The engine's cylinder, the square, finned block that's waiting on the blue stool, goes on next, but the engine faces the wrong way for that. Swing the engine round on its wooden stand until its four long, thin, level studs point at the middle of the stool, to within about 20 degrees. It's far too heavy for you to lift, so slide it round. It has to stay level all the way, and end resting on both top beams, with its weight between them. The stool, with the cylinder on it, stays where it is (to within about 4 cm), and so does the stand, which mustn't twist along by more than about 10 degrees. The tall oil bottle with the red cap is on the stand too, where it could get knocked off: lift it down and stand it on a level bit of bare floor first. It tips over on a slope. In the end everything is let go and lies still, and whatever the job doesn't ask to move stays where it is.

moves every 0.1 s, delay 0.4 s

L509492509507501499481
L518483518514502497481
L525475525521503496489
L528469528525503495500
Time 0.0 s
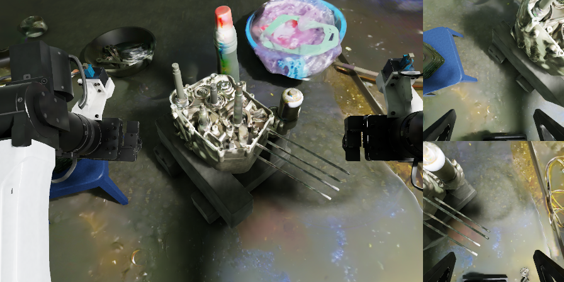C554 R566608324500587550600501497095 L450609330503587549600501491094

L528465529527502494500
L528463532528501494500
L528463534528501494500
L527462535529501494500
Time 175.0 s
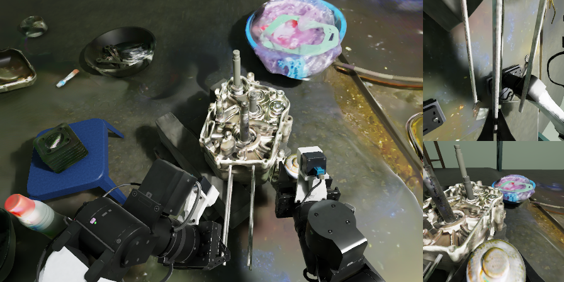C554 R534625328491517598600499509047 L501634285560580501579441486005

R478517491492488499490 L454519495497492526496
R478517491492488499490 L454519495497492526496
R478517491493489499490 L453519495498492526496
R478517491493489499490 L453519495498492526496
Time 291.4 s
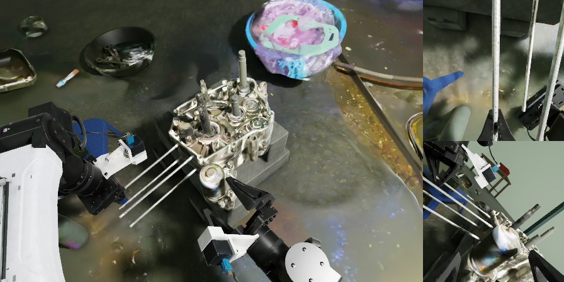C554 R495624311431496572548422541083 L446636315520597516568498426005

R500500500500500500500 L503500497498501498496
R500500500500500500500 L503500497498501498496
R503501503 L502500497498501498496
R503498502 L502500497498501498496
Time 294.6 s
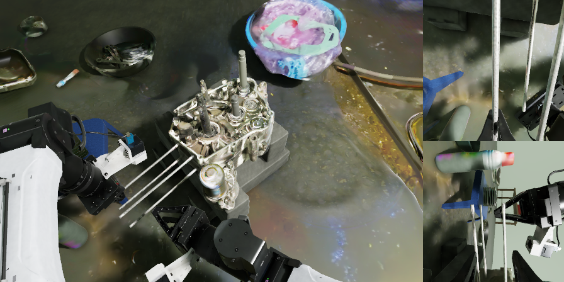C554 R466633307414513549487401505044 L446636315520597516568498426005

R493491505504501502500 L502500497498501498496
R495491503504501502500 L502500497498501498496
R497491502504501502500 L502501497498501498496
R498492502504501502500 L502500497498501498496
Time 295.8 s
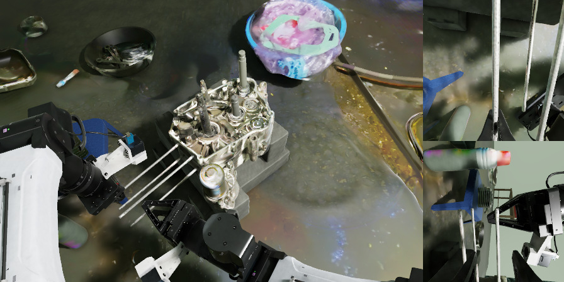C554 R462630309413510549490401501044 L446636315520597516568498426005

L502500497498501498496
L502500497498501498496
R495501503499500499487 L502500497498501498496
R489501507499500499487 L502500497498501498496
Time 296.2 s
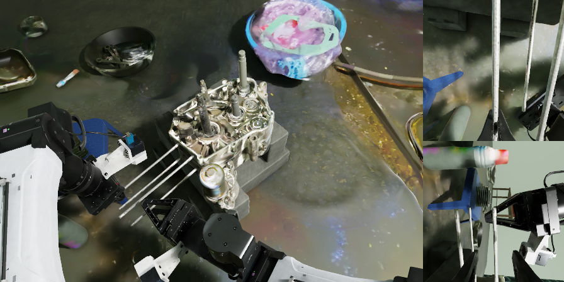C554 R462630310414508550490400500044 L446636315520597516568498426005

R486502509499500499492 L502500497498501498496
R487504508 L502500497498501498496
R490503506 L502500497498501498496
R494501504 L502500497498501498496
R494499504 L502500497498501498496
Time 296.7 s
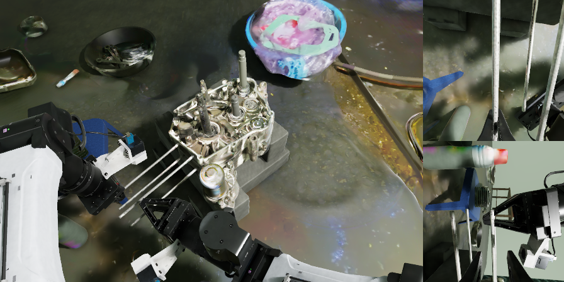C554 R459629311414509550490401500032 L446636315520597516568498426005

R494500504 L502500497498501498496
R492500505 L502500497498501498496
R492501505 L502500497498501498496
R494501503 L502500497498501498496
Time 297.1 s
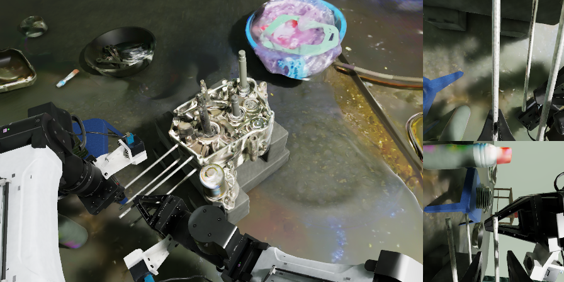C554 R457630313414510550489401500031 L446636315520597516568498426005

R497501502 L502500497498501498496
L502500497498501498496
L502500497498501498496
L502500497498501498496
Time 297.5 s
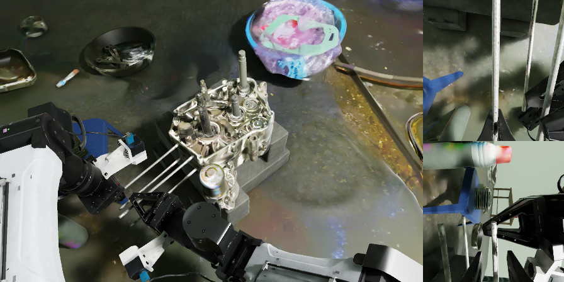C554 R454630314414510550489401500031 L446636315520597516568498426005

L502500497498501498496
L502500497498501498496
L502500497498501498496
L502501497498501498496
L502500497498501498496
L502500497498501498496
L502500497498501498496
L502500497498501498496
L502501497498501498496
R500500500500500501469 L502500497498501498496
R500500500500500501469 L502500497498501498496
R500500500500500500488 L502500497498501498496
L502501497498501498496
L502500497498501498496
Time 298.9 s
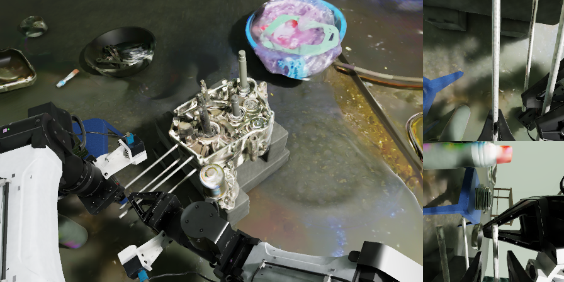C554 R454630314414510550489401500022 L446636315521597516568498426005

L502500497498501498496
L502500497498501498496
L502500497498501498496
L502500497498501498496
L502500497498501498496
L502500497498501498496
L502501497498501498496
L502500497498501498496
L502500497498501498496
L502500497498501498496
L502501497498501498496
L502500497498501498496
L502500497498501498496
L502501497498501498496
R499500501 L501498497
R497500502 L500496498500501499496
R495499504 L499494498501501500496
R493499505499501500496 L498492499
R492499506 L497490499503502501496
R490498508 L495488500504502502496
R488498510500502500496 L494486501505502503496
R486497511 L493484501506503503496
R486497512 L492484502506503503496
R486497512500503500496 L492484502505503503496
R500500500500500500496 L500500500500500500496
R500500500
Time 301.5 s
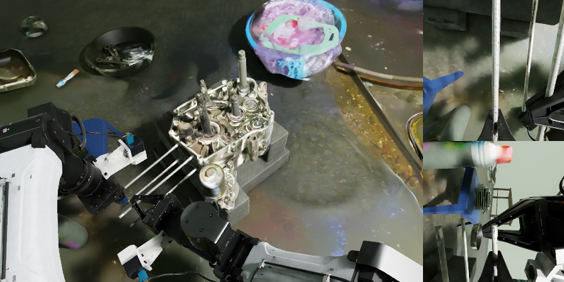C554 R454630315414509550489401499005 L445636315520597516567498426005

R504500496 L504500495
R504501496 L507500492
R504501496 L507500492
R503501496 L505501492
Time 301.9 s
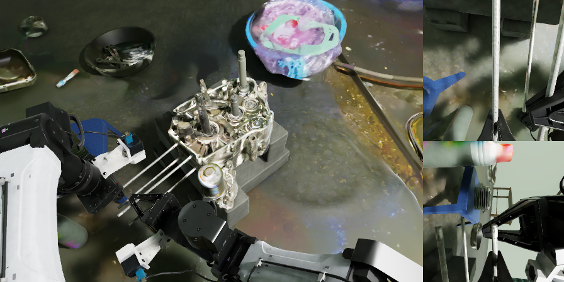C554 R453630315414509551489401499005 L445636316520596517567499426005

R503501497 L504501492
R502502497 L504501492
R502501497 L504501492497499499496
R500501499 L503498493499500499496
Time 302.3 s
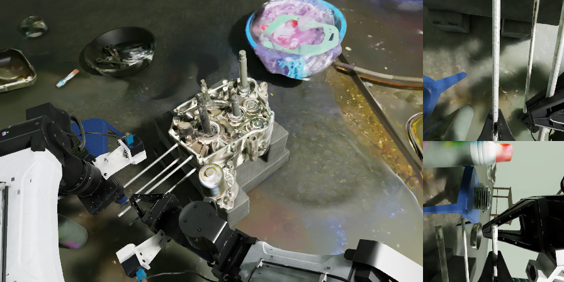C554 R454630315414509551489401499005 L445636316519596519567501426005

R497500500 L502494494500500500496
R495499502 L502491495502500501496
R493498504 L502488496503501501496
R490497505 L501484496505502502496
R488497507 L501481497506502503496
R488497507 L501481498506502503496
R487496507500500500496 L500481498506502503496
R487496508 L500481499506503503496
R487496508 L499481499506503503496
R486496509500501500496 L499481499506503503496
R486496509 L499481500506503503496
R486496509 L498481500506503503496
R486496509 L498481500506503503496
R485496510 L498481500506503503496
R485496510 L498481501506504503496
R485496510501502501496 L498480501506504503496
R485496510 L498480501506504503496
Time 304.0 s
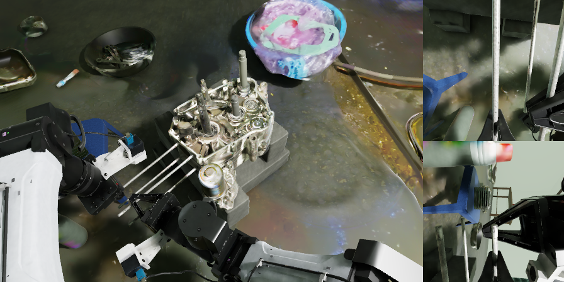C554 R453630315414509551489401499005 L445636316519596519567502426005

R485496510 L498480501506504503496
R485495510 L498480501506504502496
R485495511 L497480501506504502496
R484495511 L497480502506504502496
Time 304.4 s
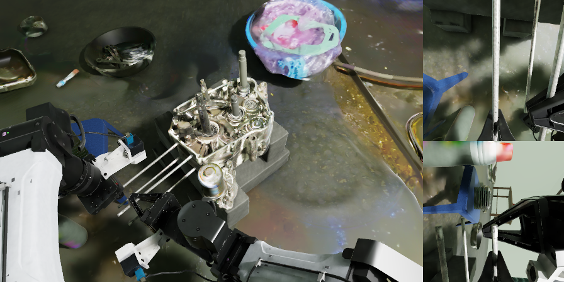C554 R453630315415509551489401499005 L445636316518596520567503426005

R484495512500502501496 L496480503506504503496
R483495512 L496480503506505503496
R483495513500503501496 L496479504506505503496
R482495514500503501496 L495479505506505503496
R481494515500504501496 L494479507506506504496
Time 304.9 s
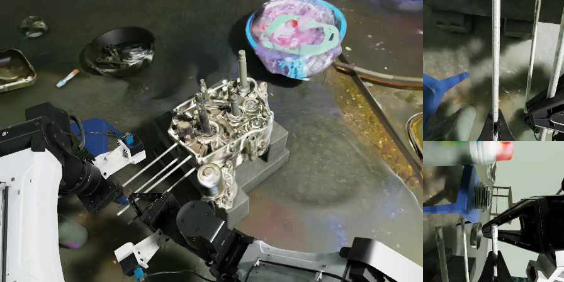C554 R453630316415509552489401499005 L444636317518596520566503425005

R481494516500504501496 L493478508506506504496
R481494516500504501496 L493478507506506504496
R500500500500500500496 L500500500500500500496
R500500500 L500500500
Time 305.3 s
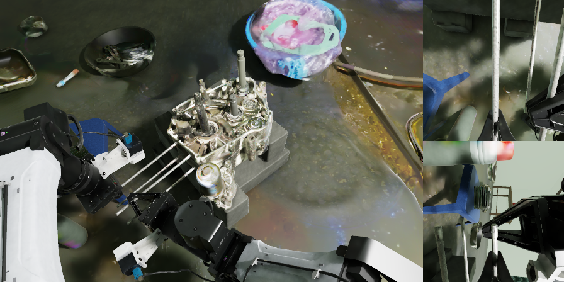C554 R452630316415509553489401499005 L443636317518596520566503425005

R505500496 L505499495
R504500496 L507500492
R504501496 L506500492
R503501497 L505501492
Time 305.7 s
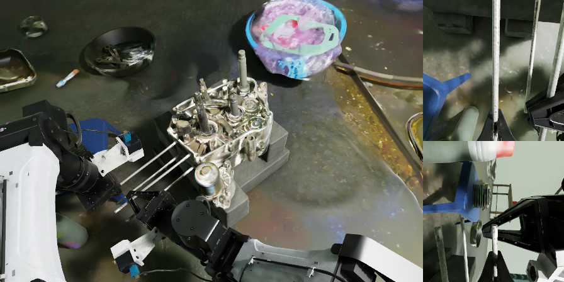C554 R452630317416509554489401499005 L443636318519596520565503424005

R502501497 L504501492
R502501497 L504501492
R503501497 L504501492497500498496
R500500499499500500496 L503498494499501500496
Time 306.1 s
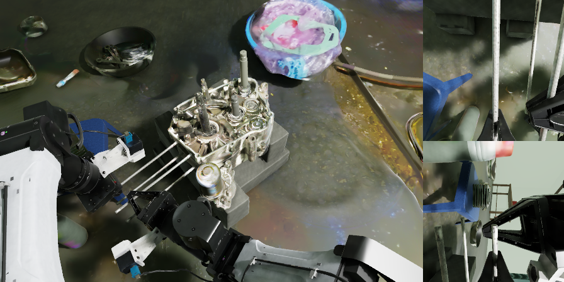C554 R452630317416509554489401499005 L444636318518596522565506424005

R497500501 L501495496501502501496
R497500501499500501496 L502495496
R494499503 L500493498502503503496
R492499505498500502496 L499490499504504504496
R492499505498500502496 L499490500504504504496
R490498506497500502496 L497488501505504505496
R488498508497500502496 L497487502506505506496
R487497508497500503496 L496486503507505506496
R486497509497501503496 L495485503507505506496
R486497509497501503496 L495484503507505507496
R487497509497501503496 L496484503507505506496
R487496508497500503496 L497484502507505506496
R488496508497500503496 L497484502507505506496
R488497508497500503496 L497484502507505506496
